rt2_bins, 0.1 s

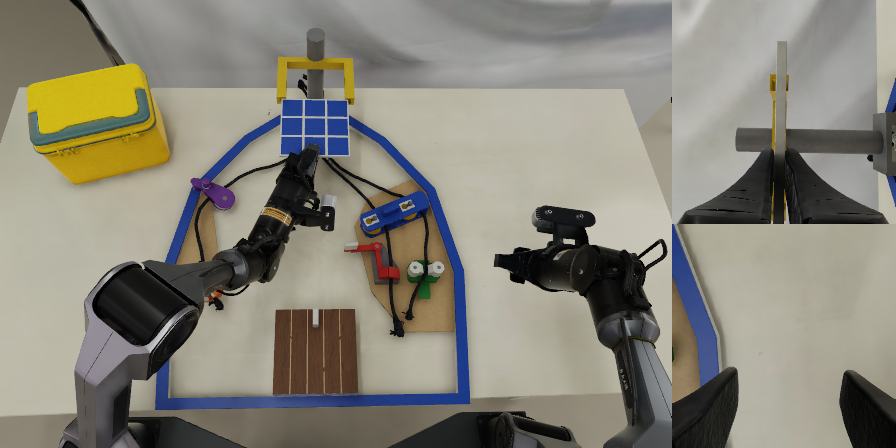R 262 -351 146, 35 -6 -94, -20 -98 -1, 54. L 466 15 172, 92 -40 2, 2 0 -100, 5. Camera 9 14 857, 42 -5 -90, -2 -100 5

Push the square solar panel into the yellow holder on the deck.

0 128 128 128 128 128 128 114 129 128 128 128 128 128 255
